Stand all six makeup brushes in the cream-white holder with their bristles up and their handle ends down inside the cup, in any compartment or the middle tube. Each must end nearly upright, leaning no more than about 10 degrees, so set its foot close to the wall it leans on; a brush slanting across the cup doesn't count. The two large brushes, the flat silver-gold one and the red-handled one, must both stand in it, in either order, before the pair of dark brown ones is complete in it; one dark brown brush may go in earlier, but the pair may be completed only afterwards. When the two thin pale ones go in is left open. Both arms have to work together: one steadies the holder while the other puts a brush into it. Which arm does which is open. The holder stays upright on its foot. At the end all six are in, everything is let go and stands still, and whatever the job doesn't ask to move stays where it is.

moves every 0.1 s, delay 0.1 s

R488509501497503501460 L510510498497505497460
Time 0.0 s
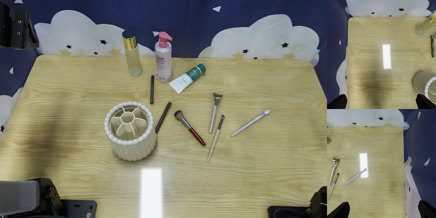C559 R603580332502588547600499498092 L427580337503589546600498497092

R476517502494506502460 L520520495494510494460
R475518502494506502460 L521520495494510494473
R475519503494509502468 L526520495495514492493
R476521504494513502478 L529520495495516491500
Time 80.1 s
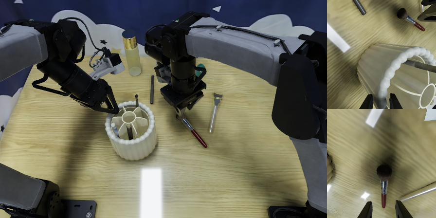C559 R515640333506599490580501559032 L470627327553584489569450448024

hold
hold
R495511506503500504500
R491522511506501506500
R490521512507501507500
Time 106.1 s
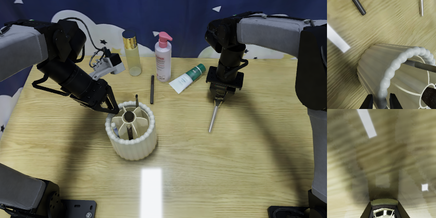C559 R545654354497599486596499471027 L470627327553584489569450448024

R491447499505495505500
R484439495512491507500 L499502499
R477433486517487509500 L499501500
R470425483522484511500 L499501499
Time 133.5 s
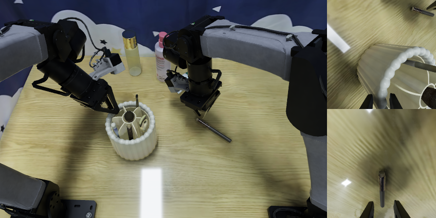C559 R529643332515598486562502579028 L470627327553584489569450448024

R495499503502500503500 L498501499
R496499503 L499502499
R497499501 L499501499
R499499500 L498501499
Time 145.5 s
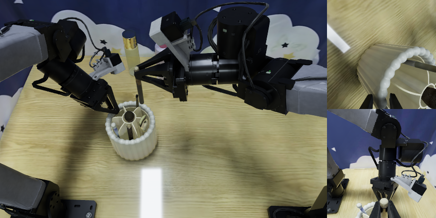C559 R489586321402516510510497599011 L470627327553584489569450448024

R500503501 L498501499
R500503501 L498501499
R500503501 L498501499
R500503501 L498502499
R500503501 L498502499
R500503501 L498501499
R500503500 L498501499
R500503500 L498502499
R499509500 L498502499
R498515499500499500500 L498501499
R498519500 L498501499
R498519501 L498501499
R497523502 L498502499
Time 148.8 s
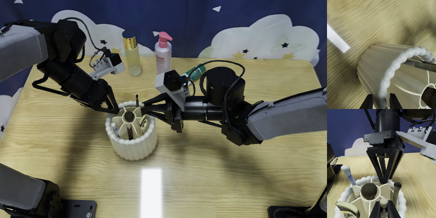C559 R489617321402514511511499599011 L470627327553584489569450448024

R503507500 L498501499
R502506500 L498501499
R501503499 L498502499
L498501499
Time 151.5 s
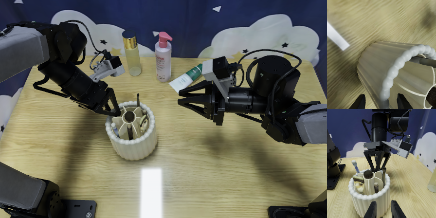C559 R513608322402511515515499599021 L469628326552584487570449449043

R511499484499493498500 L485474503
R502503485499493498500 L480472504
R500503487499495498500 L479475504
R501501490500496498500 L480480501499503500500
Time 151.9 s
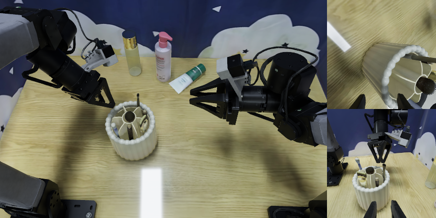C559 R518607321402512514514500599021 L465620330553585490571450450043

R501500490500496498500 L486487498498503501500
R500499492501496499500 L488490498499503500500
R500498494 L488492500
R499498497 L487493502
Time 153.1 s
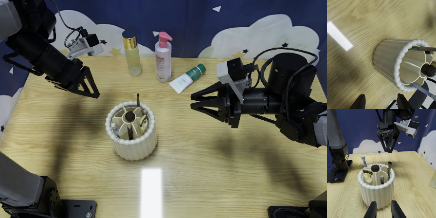C559 R518607318401514510510500600021 L457617333552585489570451449043

R499498501 L496495499
R499498501 L496495499
R500498501 L497495499
R500498501 L499497499
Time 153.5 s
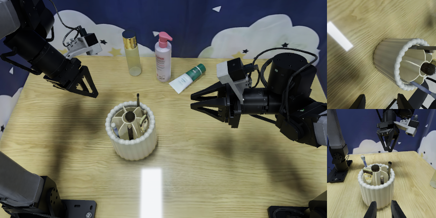C559 R518607318401514510510500600021 L457616333552585489570451448043

R500498501 L500498499
hold
R499498501
R500498501
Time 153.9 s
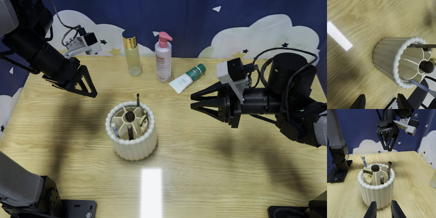C559 R518607318401514510510500600021 L457616332552585488569450448043

R500498501
hold
hold
hold
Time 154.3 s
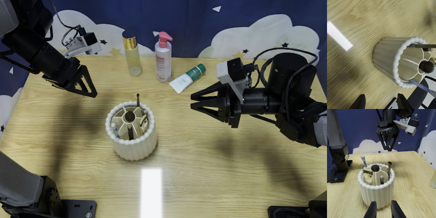C559 R518607318401514510510500600021 L457616332552585488569450448043

hold
hold
hold
hold
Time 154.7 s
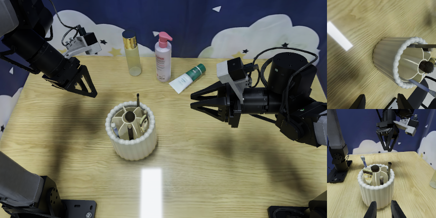C559 R518607318401513510510500600021 L456616332552585488569450448043

hold
hold
hold
hold
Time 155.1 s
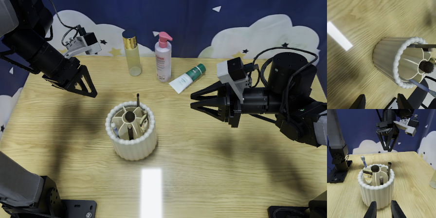C559 R518607318401513510510500600021 L456616332552585488569450448043

done
